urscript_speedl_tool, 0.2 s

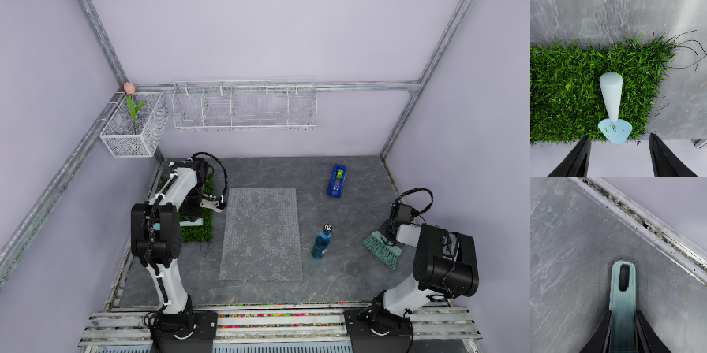R 517 879 431, 45 81 37, 64 -1 -77, 24. L -274 786 470, -24 97 -4, 8 -2 -100, 54. Camera 894, 0 77 64, 100 0 0

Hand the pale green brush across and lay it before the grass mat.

speedl(in_tool([0.055, -0.002, -0.100, 0.08, -0.26, 0.06]), a=5) # right
rq_move(255) # right
speedl(in_tool([0.067, 0.015, -0.045, 0.11, 0.29, 0.01]), a=5) # left
rq_move(106) # left
